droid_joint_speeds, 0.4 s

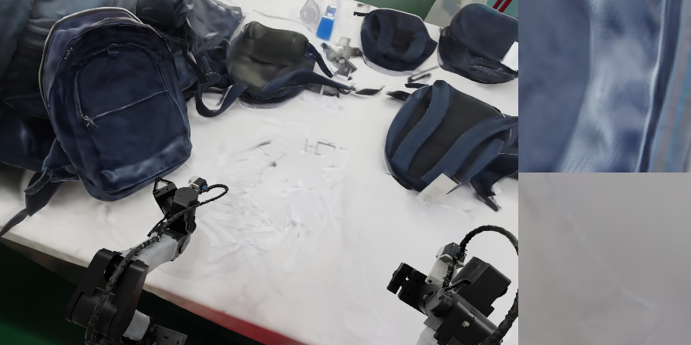R joints -28 77 98 -83 -7 -11, 257 -342 321, 48 -11 -87, -25 -97 -2, 93. L joints -3 90 35 27 -48 65, 382 337 145, 63 71 -31, -15 -28 -95, 41. Camera 2 1 1014, 51 7 -86, 28 -95 9

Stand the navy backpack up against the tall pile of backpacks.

[0.00, 0.00, 0.00, 0.00, 0.00, 0.00, 0.00, 0.00, 0.00, -0.01, -0.01, -0.01, 0.00, 0.55]
